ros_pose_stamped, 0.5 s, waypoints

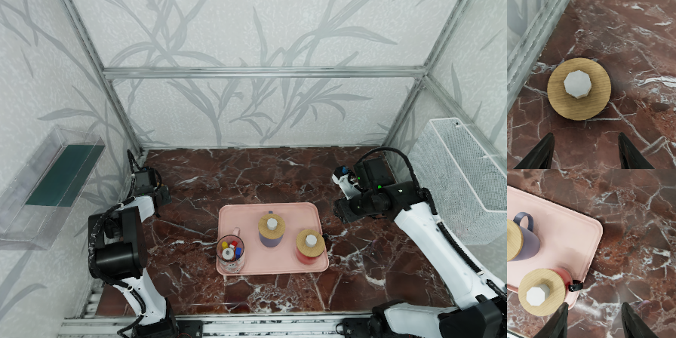R 290 -216 209, 42 16 -89, 38 -92 1, 47. L 443 422 58, 60 24 -76, 37 -93 -1, 61. Camera -116 57 889, 64 -1 -77, -1 -100 0
right_pose: {position: {x: 0.2898, y: -0.2165, z: 0.2092}, orientation: {x: -0.955, y: -0.190, z: -0.225, w: 0.041}}
right_gripper: {position: 0.0474}
left_pose: {position: {x: 0.4425, y: 0.4225, z: 0.0581}, orientation: {x: -0.922, y: -0.174, z: -0.339, w: 0.067}}
left_gripper: {position: 0.0613}

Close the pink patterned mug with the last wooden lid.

right_pose: {position: {x: 0.2899, y: -0.2164, z: 0.2091}, orientation: {x: -0.955, y: -0.190, z: -0.226, w: 0.041}}
right_gripper: {position: 0.0482}
left_pose: {position: {x: 0.4634, y: 0.4387, z: 0.0654}, orientation: {x: -0.902, y: -0.204, z: -0.372, w: 0.084}}
left_gripper: {position: 0.0621}
